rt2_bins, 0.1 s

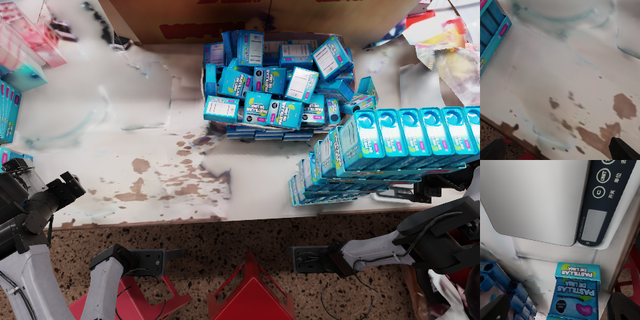R 230 -529 119, 21 31 -93, -98 9 -19, 91. L 202 440 206, 53 33 -78, 53 -85 1, 91. Camera 61 -43 844, 31 0 -95, -2 -100 -1

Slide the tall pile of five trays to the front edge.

0 128 128 128 129 129 128 0 128 128 128 128 128 128 0
